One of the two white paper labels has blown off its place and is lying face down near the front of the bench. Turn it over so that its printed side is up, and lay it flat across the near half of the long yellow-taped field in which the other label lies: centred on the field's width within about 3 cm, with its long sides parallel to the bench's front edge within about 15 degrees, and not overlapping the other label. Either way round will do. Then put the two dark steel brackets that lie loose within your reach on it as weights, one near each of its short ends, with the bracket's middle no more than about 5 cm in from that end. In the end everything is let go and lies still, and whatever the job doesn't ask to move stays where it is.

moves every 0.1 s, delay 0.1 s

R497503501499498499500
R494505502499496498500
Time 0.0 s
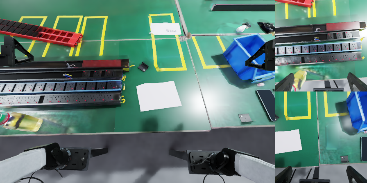C565 R589570306499590543600502497095 L412567308499588547600503496095

R488511504498492496500
R482516507497488494500
R476520510496483492493
R474523513496480490493
R472526515496478489492
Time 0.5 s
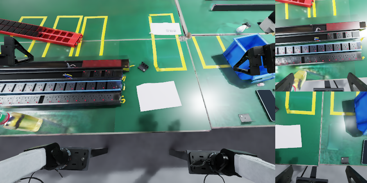C565 R582575306499592538599497510090 L412567308499588547600503496095

R472528515496477489495
R472527515496476490493
R472526515496476490500
R471527516496476491494
R470528515496475491500
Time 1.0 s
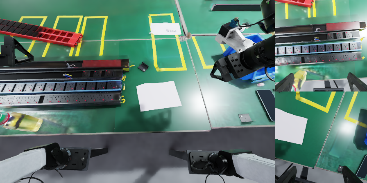C565 R570587311499595530591489540079 L412567308499588547600503496095

R470528514496475491494
R470528514496474492500
R469528513495474493494
R469528513495474493500
R468529512495474493494
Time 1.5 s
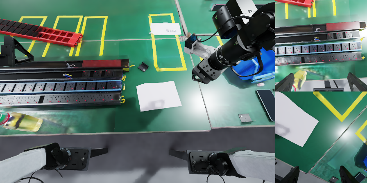C565 R558598315499597522572485567070 L412567308499588547600503496095

R468527512495473494500
R468525513495473495494
R467524514495473496495
R466522515496473497494
R465523514496472497500
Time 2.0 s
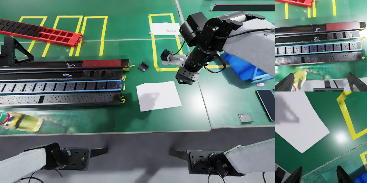C565 R547611319501599513546488588060 L412567308499588547600503496095

R465524513495472498494
R465524512494472498495
R475516507495479499500
R477514504495481500500
R478512502495482501500
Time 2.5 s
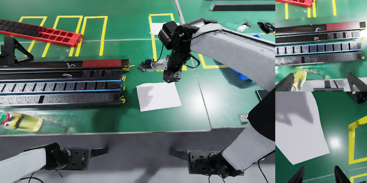C565 R536621325502600508518492598053 L412567308499588547600503496095

R477514503495482501500
R481512499495486500500
R484511497494488500493
R485508498495489501493
R486507498495490501500
